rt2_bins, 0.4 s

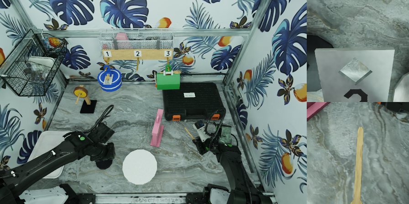R 268 -275 93, 57 39 -72, 52 -85 -5, 20. L 188 148 108, 21 -17 -96, 9 -98 19, 42. Camera -127 -58 898, 63 0 -78, -1 -100 0

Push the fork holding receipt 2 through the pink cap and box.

0 129 143 168 136 118 159 230 135 116 136 116 105 96 172
